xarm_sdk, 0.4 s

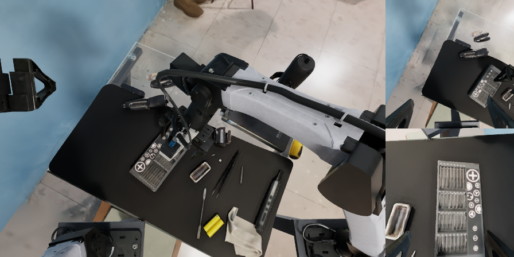R 245 113 77, -41 44 -80, 60 79 13, 91. L 279 348 317, 48 -2 -87, -2 -100 1, 92. Camera 118 85 587, 32 -2 -95, -1 -100 2
right.set_servo_cartesian([244.8, 113.5, 77.0, 170.9, -36.0, 148.2])
right.set_gripper_position(841)
left.set_servo_cartesian([279.3, 348.2, 316.6, 179.4, -29.0, -0.6])
left.set_gripper_position(850)

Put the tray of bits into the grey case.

right.set_servo_cartesian([249.1, 127.9, 62.1, 169.2, -41.4, 150.4])
right.set_gripper_position(850)
left.set_servo_cartesian([279.4, 348.1, 316.7, 179.4, -29.0, -0.6])
